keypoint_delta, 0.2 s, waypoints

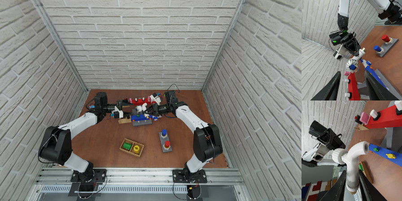R -27 662 456, -93 36 1, 34 86 38, 26. L -122 631 460, 99 10 3, -6 82 -56, 53. Camera 889, 0 77 64, 100 0 0

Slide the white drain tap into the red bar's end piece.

R502503501508520507491476486 L502505506498503495499500506
